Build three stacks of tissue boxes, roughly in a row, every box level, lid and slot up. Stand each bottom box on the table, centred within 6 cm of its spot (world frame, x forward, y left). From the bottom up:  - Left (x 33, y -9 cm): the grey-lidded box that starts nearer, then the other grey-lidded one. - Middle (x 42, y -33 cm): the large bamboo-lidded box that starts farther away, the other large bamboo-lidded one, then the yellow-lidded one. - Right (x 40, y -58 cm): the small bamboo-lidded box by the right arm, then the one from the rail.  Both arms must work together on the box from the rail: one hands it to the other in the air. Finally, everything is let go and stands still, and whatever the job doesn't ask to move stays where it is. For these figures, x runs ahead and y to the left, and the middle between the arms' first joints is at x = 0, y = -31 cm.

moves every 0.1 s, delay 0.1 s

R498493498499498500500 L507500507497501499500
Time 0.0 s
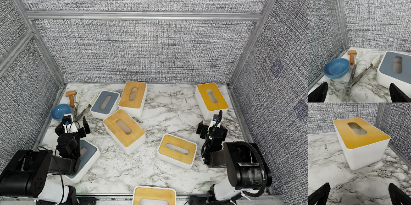C550 R579699379524533591597499475094 L402684373473506596596505527094

R496486496498496501500 L515499514494503498500
R489484491495491501500 L525497523491505497500
R483487488493486502500 L529494529489505496500
R485497489491487501500 L522500522489503496500
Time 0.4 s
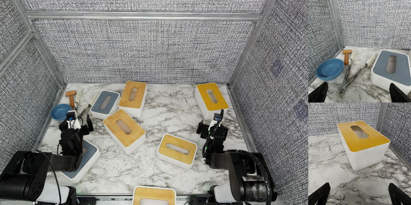C550 R577693377518533592598501481094 L409682379479511597598504521094

R484506488488486500495 L522506521485503496494
R482508487487485500495 L524509521483504496494
R481504487489484500500 L528504525483505496500
R481499487490483500500 L531503526483505496500
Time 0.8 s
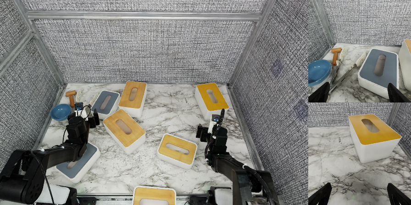C550 R572695372506543590600500493089 L418680387485522596599503515089

R480499486490482500500 L532510525480506497500
R480500486490483499500 L532514523480506497500
R479500485490482499500 L532512523480506498495
R479500484489482499500 L534510522480507498495
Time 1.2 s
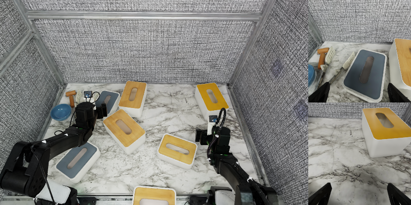C550 R567695368493551586600500508089 L427679397491537593600502509087

R480498484490482499500 L533507521480507498500
R480497483490482498494 L534506520480507498500
R479497482490481498494 L534507520479507499500
R480497482491482498500 L533508517480507499500
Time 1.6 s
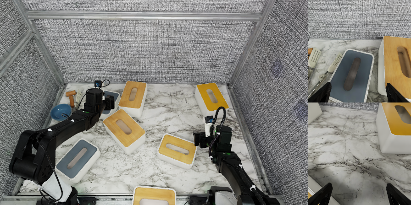C550 R562695363480559578597500524084 L438677406498550586600501501084

R480496482491482497500 L533509516479508500495
R479495480491481497500 L534508515479508500495
R479494481492482497500 L532507514480507500500
R478493479491481497495 L533512513479507501500
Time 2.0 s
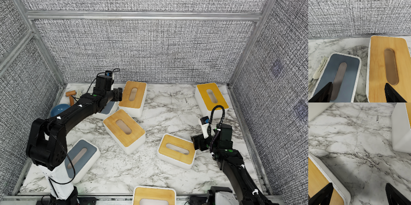C550 R557695359471566569592500538084 L449675416506562578600500492080

R475493477490479496495 L532517513478508501500
R478493480492481497500 L525519509481506501500
R477494478491480496500 L514527501485504501500
R476496474489478495500 L506532495488502502500
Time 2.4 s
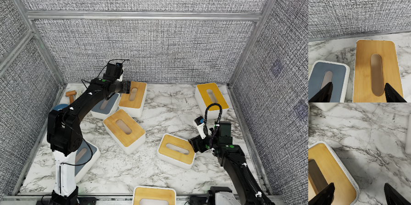C550 R552693354464572559585499553079 L458677423511572568599498486080

R472494471488475493495 L503524496492501501500
R472492470489475493495 L503515498495501501500
R472492467489475492495 L503506499
R475493466488475491500 L503501500
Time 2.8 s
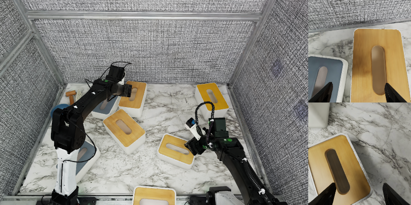C550 R543691348458580542570499571074 L458683421510577564599499486080

R477493467489476490500 L503500500
R481494469490478489500 L503500500
R488497475492484491500 L503500500
R491500478493487491500 L503500500
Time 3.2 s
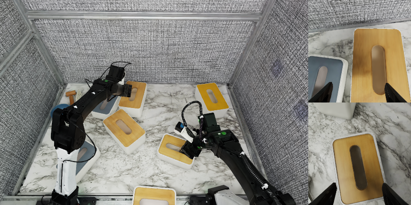C550 R535688340457586526551500586073 L458683421510577563599499486080

R493502481494489492500 L503500500
R491501483495488493500 L503500501
R494500487496491495500 L503500501
R497501491497494496500 L503500501
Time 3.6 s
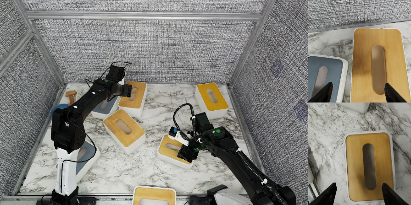C550 R532690336460590517542501591073 L458683421510576564599499486080

R498503493498496497500 L503501500
R498504494498497497500 L503502500
R497506495498497498500 L503503500
R497508495498497498500 L503503500
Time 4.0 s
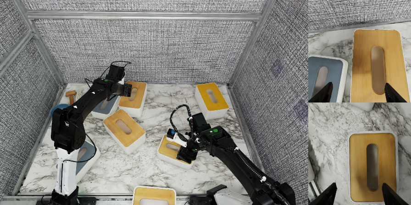C550 R531691335462591516540501592073 L458683421510576564599499485080

R498508496499498499500 L503503500
R499506496 L502503500
R500504496 L502503500
R500502496 L502502500
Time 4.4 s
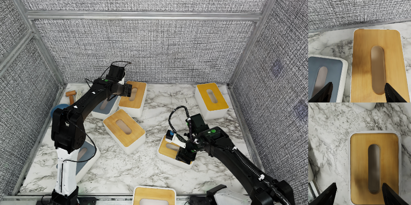C550 R531692335462591516539501592073 L458683421510577564599499485080

R500502496 L502502500
R500502495 L502503500
R500502495 L502502500
R501502495 L502502500
R501502495 L502502500
R501502495 L502502500
R501502495 L502502500
R501502495 L502502500
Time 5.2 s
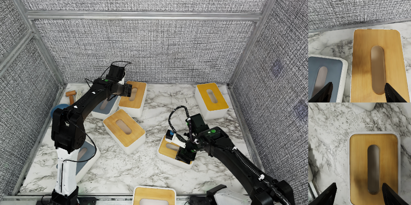C550 R531692336462591516539500592073 L458683421510577563599499485080

R501502495 L502502500
R500501496 L502502500
R500501496 L502502500
R500500497
